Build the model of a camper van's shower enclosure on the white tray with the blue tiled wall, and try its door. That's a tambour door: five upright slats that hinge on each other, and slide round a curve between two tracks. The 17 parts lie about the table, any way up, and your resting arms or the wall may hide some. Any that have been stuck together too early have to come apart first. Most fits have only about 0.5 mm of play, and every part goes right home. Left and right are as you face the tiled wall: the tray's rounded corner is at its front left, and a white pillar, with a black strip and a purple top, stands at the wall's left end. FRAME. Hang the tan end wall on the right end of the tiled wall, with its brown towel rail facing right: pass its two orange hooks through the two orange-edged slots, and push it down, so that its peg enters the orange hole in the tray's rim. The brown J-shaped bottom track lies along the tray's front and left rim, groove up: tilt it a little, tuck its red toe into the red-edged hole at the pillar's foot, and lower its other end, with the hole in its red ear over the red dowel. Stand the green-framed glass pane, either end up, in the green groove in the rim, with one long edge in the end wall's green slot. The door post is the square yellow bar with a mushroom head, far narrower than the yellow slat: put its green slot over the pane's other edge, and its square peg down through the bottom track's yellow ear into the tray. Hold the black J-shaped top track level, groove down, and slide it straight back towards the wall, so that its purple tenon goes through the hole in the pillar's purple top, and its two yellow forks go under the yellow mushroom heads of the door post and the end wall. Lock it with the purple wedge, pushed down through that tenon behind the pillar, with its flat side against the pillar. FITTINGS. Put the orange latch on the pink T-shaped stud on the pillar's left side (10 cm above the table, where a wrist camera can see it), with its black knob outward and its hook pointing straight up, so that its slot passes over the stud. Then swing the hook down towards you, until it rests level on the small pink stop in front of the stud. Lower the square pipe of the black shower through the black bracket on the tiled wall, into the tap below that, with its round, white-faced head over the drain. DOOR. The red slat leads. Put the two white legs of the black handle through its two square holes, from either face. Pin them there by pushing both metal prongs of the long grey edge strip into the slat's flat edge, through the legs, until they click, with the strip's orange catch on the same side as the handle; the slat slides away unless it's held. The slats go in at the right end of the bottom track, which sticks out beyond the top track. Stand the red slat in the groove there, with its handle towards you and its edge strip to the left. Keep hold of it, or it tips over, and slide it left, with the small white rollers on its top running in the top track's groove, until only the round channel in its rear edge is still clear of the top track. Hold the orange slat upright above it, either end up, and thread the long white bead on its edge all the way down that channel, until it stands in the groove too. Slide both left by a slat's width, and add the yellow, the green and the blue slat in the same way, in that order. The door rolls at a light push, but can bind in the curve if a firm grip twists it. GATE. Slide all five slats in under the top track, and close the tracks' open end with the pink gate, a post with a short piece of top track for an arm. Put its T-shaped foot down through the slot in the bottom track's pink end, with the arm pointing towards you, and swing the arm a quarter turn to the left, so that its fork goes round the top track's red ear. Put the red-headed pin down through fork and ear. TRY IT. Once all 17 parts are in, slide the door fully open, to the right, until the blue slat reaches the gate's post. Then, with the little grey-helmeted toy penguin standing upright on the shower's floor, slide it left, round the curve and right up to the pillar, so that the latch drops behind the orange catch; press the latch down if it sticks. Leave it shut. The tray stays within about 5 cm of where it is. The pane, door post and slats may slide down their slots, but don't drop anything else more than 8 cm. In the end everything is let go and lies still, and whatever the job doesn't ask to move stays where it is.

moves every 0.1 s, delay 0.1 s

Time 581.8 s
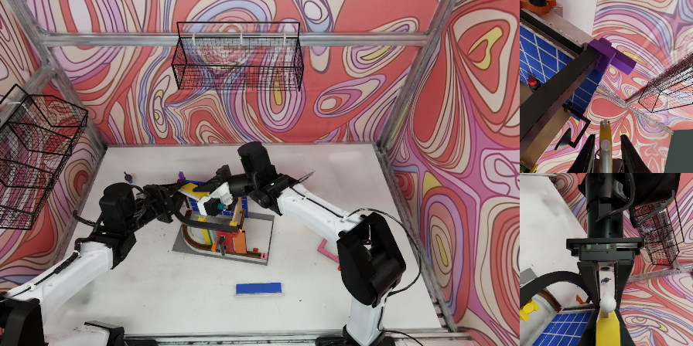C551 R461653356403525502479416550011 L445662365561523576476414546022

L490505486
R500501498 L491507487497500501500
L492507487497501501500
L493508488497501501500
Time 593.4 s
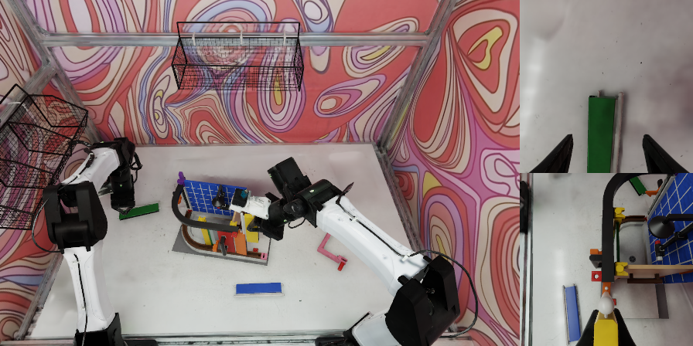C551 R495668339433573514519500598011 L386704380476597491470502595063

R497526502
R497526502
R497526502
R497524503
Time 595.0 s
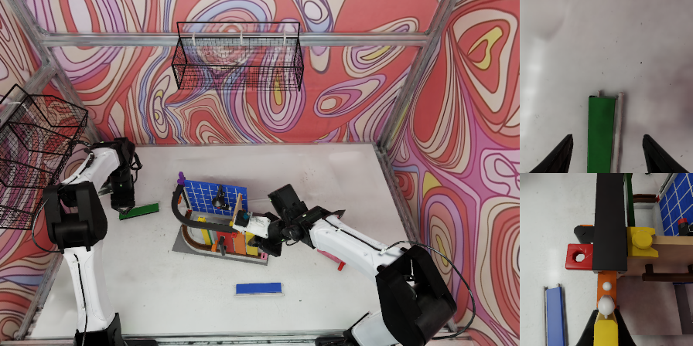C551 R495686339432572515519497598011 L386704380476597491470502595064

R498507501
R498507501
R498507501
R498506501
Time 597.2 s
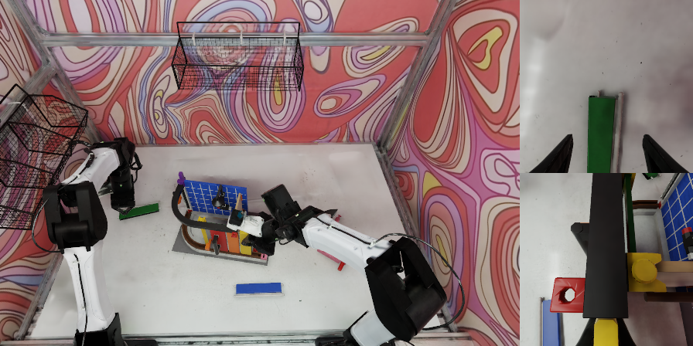C551 R490688340430570514519499598011 L386704380476597491470502595064

R495501502
R495501502
R494501502
R494501502
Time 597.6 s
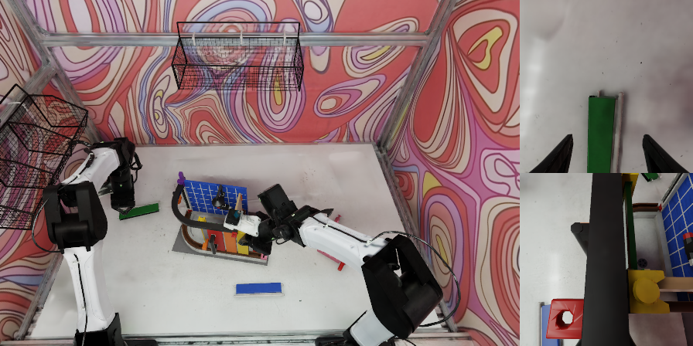C551 R488688341431570514519499598011 L386704380476597491470502595064

R495501502
R497501502
hold
hold
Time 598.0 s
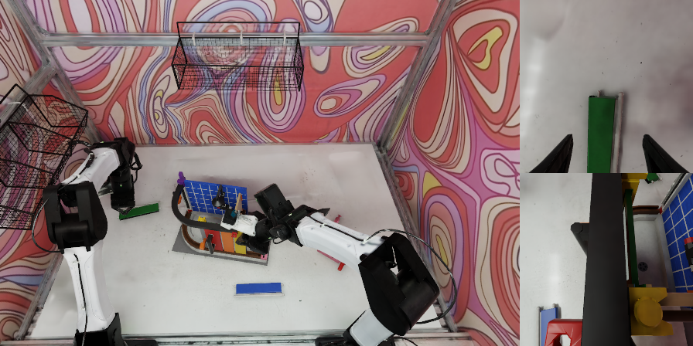C551 R486688341431571514519499598011 L386704380476597491470502595064

hold
hold
R502501501
R502501501
R502501500
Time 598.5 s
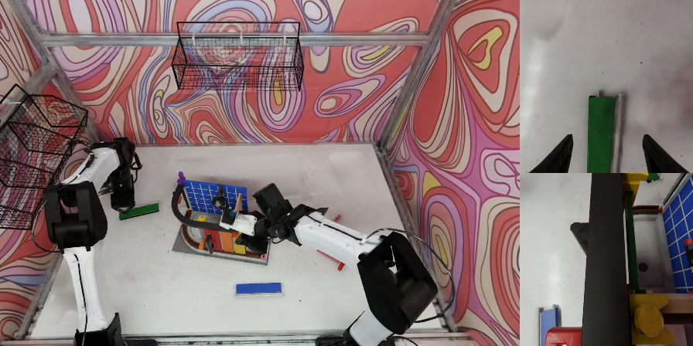C551 R486688341431571514519499598011 L386704380476597491470502595064

R502501500
R502501500
R502501500
R502501500
hold
R502501500
R502501500500500500514 L499509499500502500500
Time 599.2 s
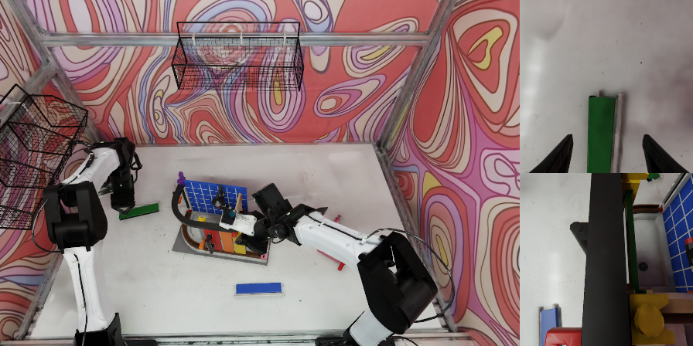C551 R486688341432572515520499598013 L386704380476597491470502595064

R502501500500500500512 L497518497500504500500
R505494499500499501507 L496524496500505500500
R508487498 L495522499501505500500
R507486498500499503500 L494511504503504500500
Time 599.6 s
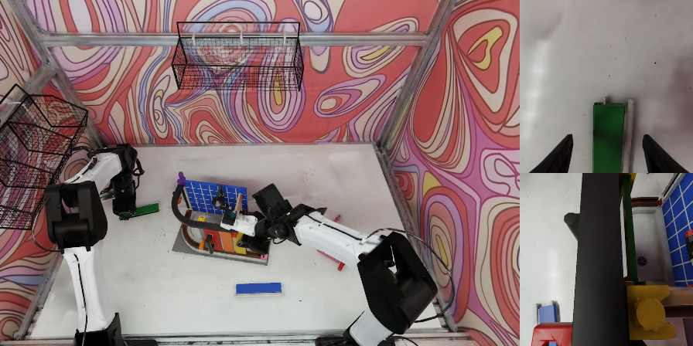C551 R489689341435575515522499598023 L386711378476596489473504596064

R507480498501498504500 L494506506503502500500
R505476497502498505500 L494504503
R505475497502497505500 L494505501
R503475498503497506500 L495506499
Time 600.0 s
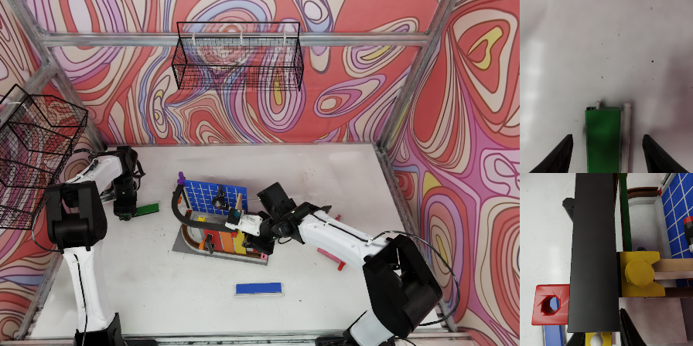C551 R492688341437576515523500597023 L385712379476597492474502597064

R501476498502497506500 L495507498
R500476498502497506500 L495507498
R499476498502497507500 L495507498
R497477499503497507500 L495508498
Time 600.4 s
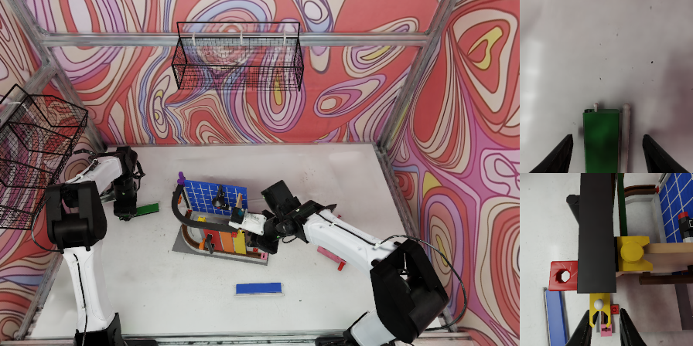C551 R494686340437576515523500597023 L385713379476597492474501597064

R496479500503496507500 L495510497
R494481500503496507500 L495510496
R494482500503497507500 L495508497
R493482500502497507500 L496507497
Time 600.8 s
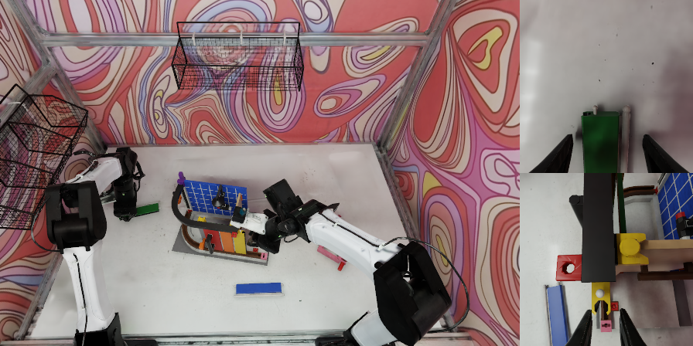C551 R495685340437576515522499597023 L385714379476597492474501597064

R493482500502497507500 L496506498
R494484501502497506500 L496506497
R496489501502498504500 L496506497
R498494500 L497506497
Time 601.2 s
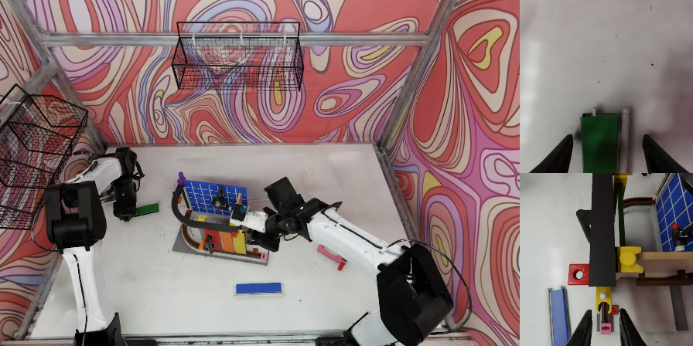C551 R493681340433573515520499598023 L384714379476597493474501597064

L498505498
L500504499
L501503499
hold
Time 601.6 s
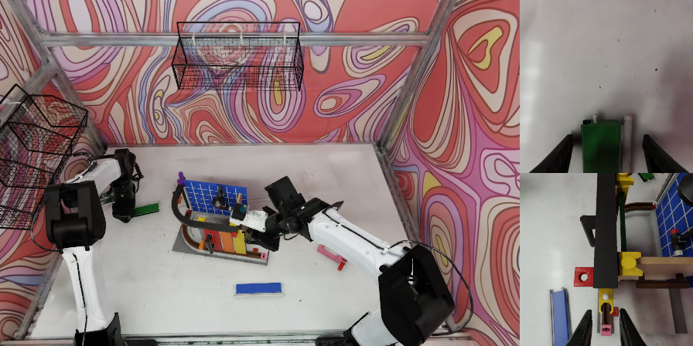C551 R493681340432572514520499598023 L384715379476597492474502597064

hold
L500500499500500500460
L500500499500500500460
L500500500500500500460
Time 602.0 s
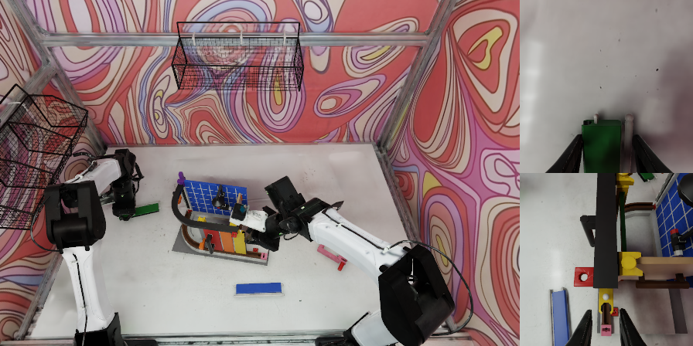C551 R493681340432572514520499598023 L384715378476597492475502597043

L500500500500500501460
L500500500500500501460
L500500500500500501460
L501494500
L502488500500501500490
L502477500
L502466500
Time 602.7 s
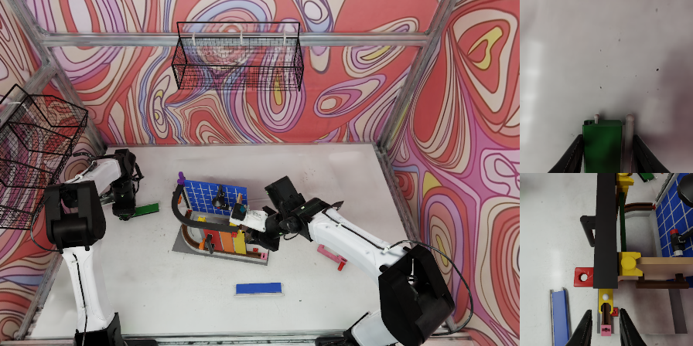C551 R493681340432572514520499598023 L384715378476597491475503597043

L502466501
L502471504
L502477502
L502479502503501501490
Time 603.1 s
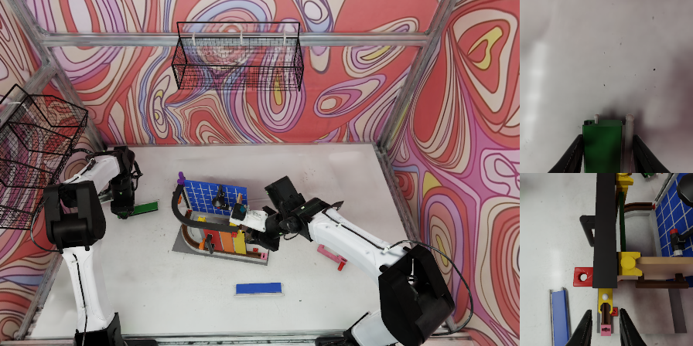C551 R493681340433572514520499598023 L384712377477597488475505597043

L502479504504501501490
L502479505504501501490
L501480505504500501490
L500482505504500501490
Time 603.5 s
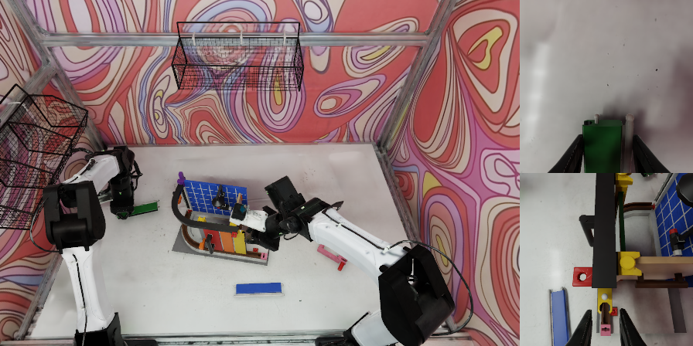C551 R493681340433572515520499598023 L384709378476597489475504597043

L499489503
L500496501
hold
L500503500
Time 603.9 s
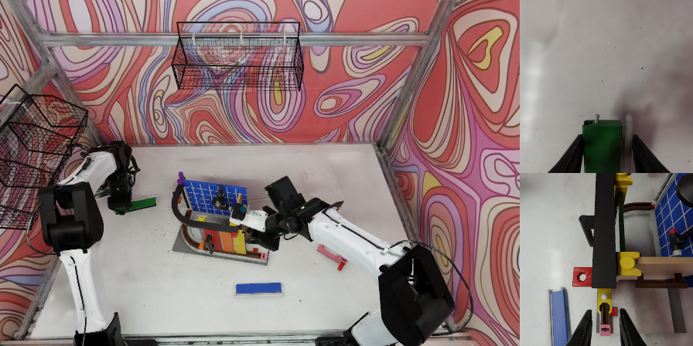C551 R493681340433572515520499598023 L384706378476597492475502597043

L499503501
L499503501
L500503501
L500503500
L500504500
L499504500
L499504500
L499504500
R508496503501505499500 L508495504503499498490
R516491506503510498500 L517487509508497496490
R518486513505515498500 L526477513512495493490
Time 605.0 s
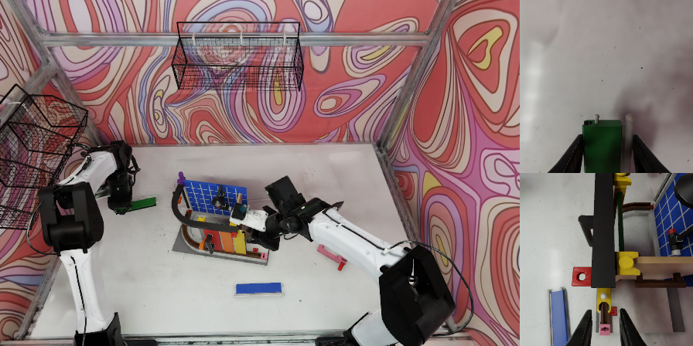C551 R495678341433572520524495597023 L386706379476597493474500597043

R519487518506518498500 L533467517516494490490
R515494518503516498500 L531463516517494489490
R510497521504517499500 L531457517519494488490
R505495523505517501500 L532456518519494487490
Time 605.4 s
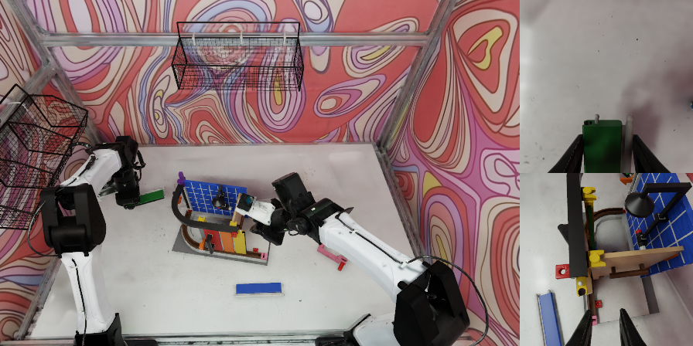C551 R498673345437570532536490593023 L393699382482598503471491595043

R502492522506516502500 L530461516517495488490
R496490521506516504500 L531459516517496487490
R491489519506516506500 L532456516518497486490
R487489517506515507500 L530454515518497487490
